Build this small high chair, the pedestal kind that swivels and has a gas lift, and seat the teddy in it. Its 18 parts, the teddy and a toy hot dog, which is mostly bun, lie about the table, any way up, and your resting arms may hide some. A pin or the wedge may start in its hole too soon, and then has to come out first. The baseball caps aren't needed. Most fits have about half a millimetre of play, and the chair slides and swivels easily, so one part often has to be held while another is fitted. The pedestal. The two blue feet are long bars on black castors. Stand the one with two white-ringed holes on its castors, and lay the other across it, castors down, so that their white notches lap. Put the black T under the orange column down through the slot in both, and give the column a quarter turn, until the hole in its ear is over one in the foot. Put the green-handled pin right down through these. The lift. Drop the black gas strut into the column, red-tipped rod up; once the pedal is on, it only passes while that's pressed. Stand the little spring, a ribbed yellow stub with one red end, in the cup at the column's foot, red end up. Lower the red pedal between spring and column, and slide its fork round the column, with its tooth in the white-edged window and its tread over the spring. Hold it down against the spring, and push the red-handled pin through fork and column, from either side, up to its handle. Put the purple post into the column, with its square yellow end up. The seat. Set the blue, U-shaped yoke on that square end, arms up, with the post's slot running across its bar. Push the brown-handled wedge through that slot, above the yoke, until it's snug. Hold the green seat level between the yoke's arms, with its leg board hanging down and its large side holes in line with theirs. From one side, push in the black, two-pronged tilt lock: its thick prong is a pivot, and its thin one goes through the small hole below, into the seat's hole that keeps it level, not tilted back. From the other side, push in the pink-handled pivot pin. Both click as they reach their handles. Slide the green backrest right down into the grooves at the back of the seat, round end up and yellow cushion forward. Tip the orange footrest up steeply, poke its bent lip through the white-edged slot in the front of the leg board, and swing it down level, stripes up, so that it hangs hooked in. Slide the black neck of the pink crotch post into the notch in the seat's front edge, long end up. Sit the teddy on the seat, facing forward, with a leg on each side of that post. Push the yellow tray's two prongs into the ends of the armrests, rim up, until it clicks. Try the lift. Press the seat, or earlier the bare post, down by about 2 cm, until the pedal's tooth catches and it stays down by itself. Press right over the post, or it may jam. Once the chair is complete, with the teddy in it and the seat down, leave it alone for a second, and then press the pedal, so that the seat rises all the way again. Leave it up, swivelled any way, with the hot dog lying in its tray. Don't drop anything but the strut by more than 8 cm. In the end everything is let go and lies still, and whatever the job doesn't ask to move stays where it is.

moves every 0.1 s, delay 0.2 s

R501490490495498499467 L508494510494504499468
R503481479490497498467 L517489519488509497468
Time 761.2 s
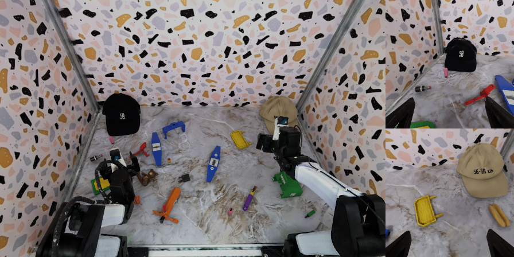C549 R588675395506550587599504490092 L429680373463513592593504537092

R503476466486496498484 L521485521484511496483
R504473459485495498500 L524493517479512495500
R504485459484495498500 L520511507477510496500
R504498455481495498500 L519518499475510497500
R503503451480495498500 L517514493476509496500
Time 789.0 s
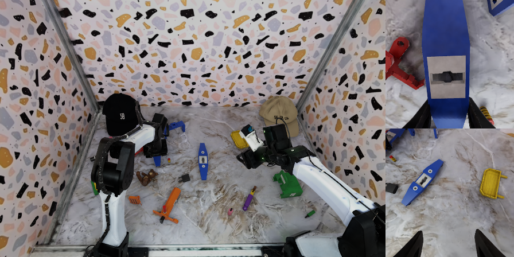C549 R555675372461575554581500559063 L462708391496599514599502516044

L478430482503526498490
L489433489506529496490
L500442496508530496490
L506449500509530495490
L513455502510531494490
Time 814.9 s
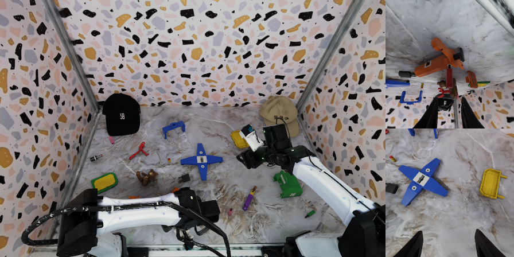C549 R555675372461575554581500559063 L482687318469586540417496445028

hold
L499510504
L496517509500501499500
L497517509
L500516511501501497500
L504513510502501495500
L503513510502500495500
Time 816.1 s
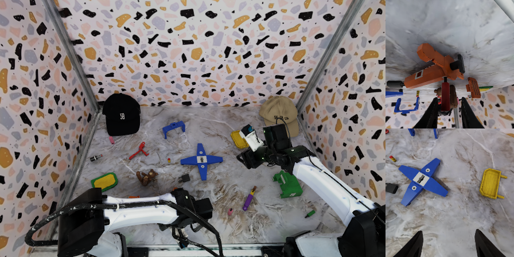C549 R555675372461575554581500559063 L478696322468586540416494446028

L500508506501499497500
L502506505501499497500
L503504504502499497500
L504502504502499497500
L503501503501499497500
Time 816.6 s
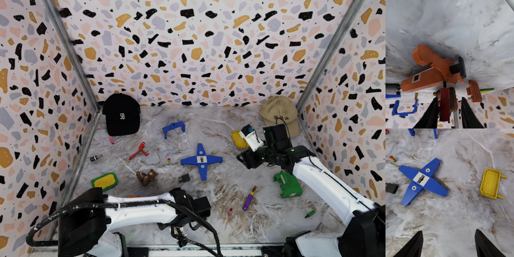C549 R555675372461575554581500559063 L477699323468586539417494445028

L503501503501499497500
L503501503
L503501502
L502500502
hold
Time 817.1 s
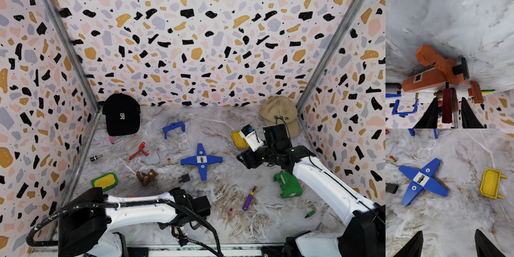C549 R555675372461575554581500559063 L478699323469586540417496444028

hold
hold
hold
hold
L500500499500500500472
L500500499500500500472
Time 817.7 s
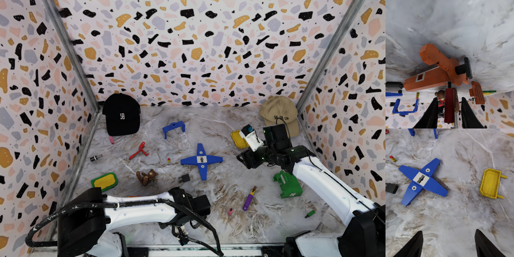C549 R555675372461575554581500559063 L478699324470587540417497444028

L500500499500500500489
L500500499500500500489
L500500499500500500489
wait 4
L500494499
L500488499500501501490
L499482500
L500478501
L501476501
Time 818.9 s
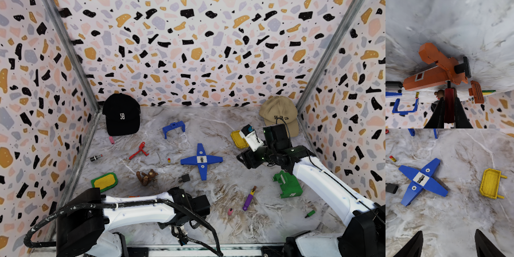C549 R555675372461575554581500559063 L477697323470586540417497444012

L500476501
L501477501
L501477501500500500490
L501483501
L501488501
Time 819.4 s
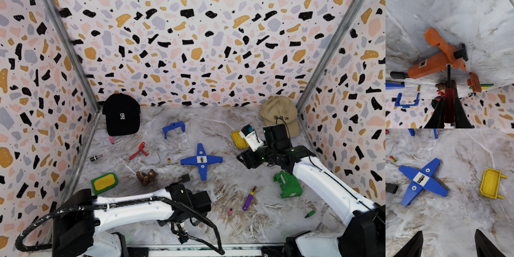C549 R555675372461575554581500559063 L478690324470586540417497444012

L500493500
L502494500
L503495501
L503495501
L503496501
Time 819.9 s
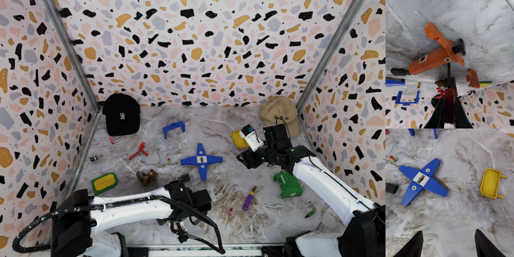C549 R555675372461575554581500559063 L477688323469586540417497444012

L501498501
hold
hold
hold
L501488499501500496490
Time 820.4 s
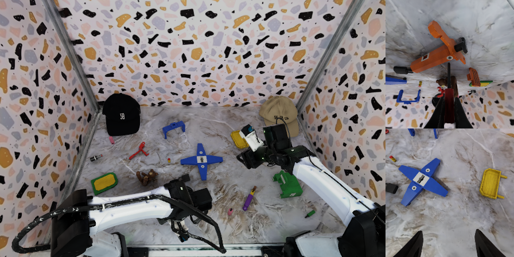C549 R555675372461575554581500559063 L478687324470587540417497444012

L501477499502499492490
L505471499500496485490
L507473499498494479490
L511483501494491478490
L516490503490490478490
L525496507487490478490
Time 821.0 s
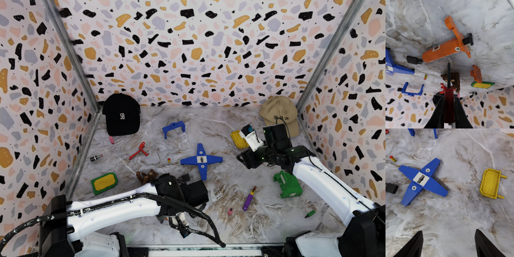C549 R555675372461575554581500559063 L479677324484590540421513440012

L531498510486490477490
L536501515485490477490
L539503518484490477490
L540504523484490476490
L540504527485491475490
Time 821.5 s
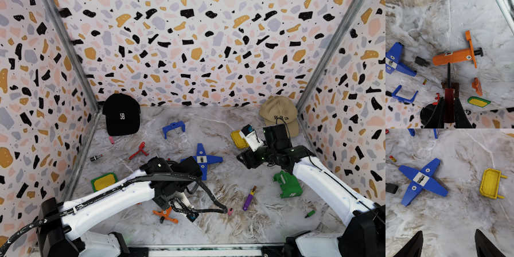C549 R555675372461575554581500559063 L486675329499597523436517425012

L539505531485491474490
L539505535485491474490
L537505539486492473490
L535505541488492473490
L528502530492495478490
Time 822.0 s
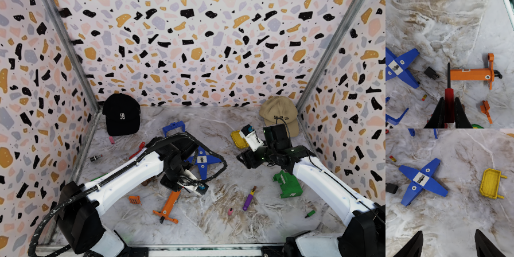C549 R555675372461575554581500559063 L495678342520598505454514412012

L525502531493496478490
L523502535492495478490
L519503535493495480490
L516506538493495479490
L514507538494495478490
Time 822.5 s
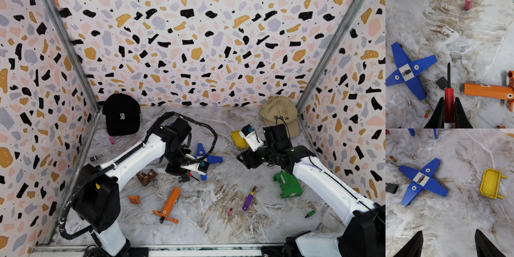C549 R555675372461575554581500559063 L500682356541591495468509406012

L513505537495495479490
L509507539495495479490
L507507540496495478490
L506507539496495478490
L501510539497495478490
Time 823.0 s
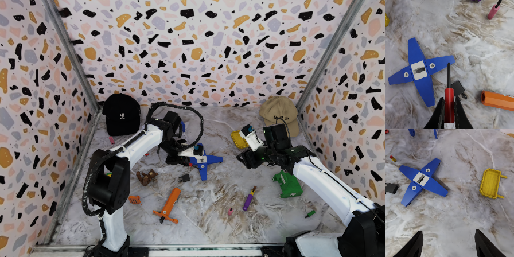C549 R555675372461575554581500559063 L500686369555583492478505403012

L499511539497495477490
L497511539498495477490
L494513538498494478490
L492515536499495478490
L492514533500495479490
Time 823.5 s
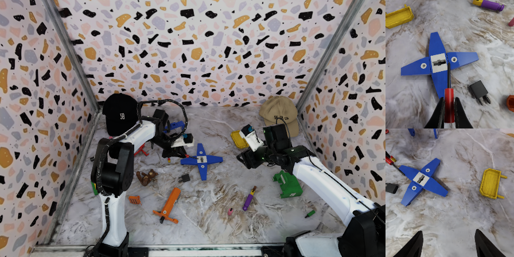C549 R555675372461575554581500559063 L496693383571570494490501400012

L495511527501497482490
L497510520502498485490
L499508515502499487490
L499509512502499489490
L499510511502499490490
